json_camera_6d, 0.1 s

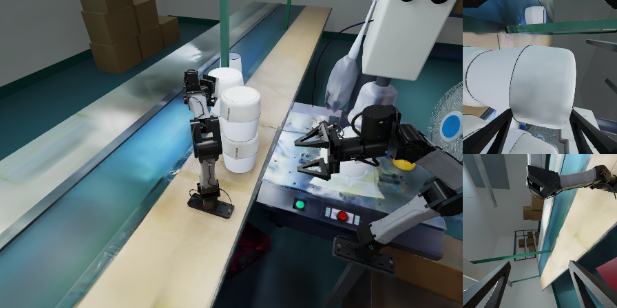R 178 5 656, -97 14 21, 24 72 65, 91. L -74 -305 1197, 48 -37 79, 11 -87 -48, 87. Camera 910, 0 -76 -65
{"right": {"position": [0.178, 0.005, 0.656], "rotation": [0.063, -0.685, 0.726, 0.244, 0.716, 0.654], "gripper": 0.091}, "left": {"position": [-0.074, -0.305, 1.197], "rotation": [-0.869, -0.318, 0.379, 0.112, -0.873, -0.475], "gripper": 0.087}}

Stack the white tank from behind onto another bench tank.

{"right": {"position": [0.178, 0.005, 0.656], "rotation": [0.063, -0.685, 0.726, 0.245, 0.716, 0.654], "gripper": 0.092}, "left": {"position": [-0.074, -0.294, 1.203], "rotation": [-0.869, -0.292, 0.399, 0.104, -0.897, -0.430], "gripper": 0.092}}
